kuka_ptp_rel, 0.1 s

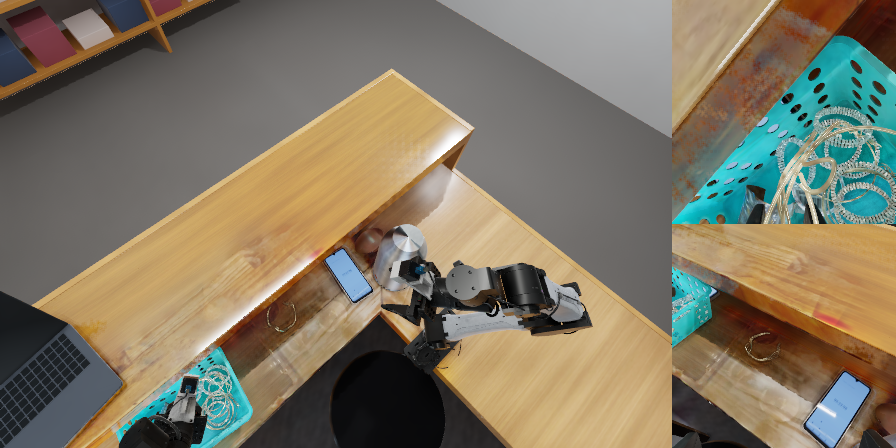R joints 50 44 86 -74 15 9, 146 -204 386, 72 47 -52, 54 -84 -1, 79. L joints 3 62 52 -40 14 50, 300 282 185, 63 -22 -75, -67 -65 -37, 22. Camera 68 21 1092, 34 -30 -89, -67 -75 0

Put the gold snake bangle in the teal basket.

R: GRIP(79.3)
L: PTP_REL {A1 2.83, A2 1.87, A3 -1.28, A4 1.65, A5 2.19, A6 4.18}
L: GRIP(16.7)
